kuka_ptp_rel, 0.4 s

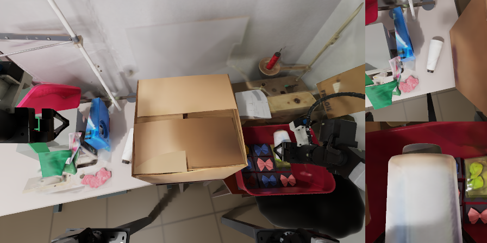R joints -13 80 43 -33 -12 -9, 292 -342 262, 39 12 -91, 0 -99 -13, 61. L joints 12 77 99 -83 7 11, 280 350 512, 49 -2 -87, -2 -100 1, 93. Camera 112 31 850, 45 0 -89, 0 -100 0

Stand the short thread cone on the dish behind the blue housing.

R: PTP_REL {A1 -2.23, A2 -2.80, A3 5.96, A4 -6.77, A5 -7.98, A6 -5.29}
R: GRIP(19.9)
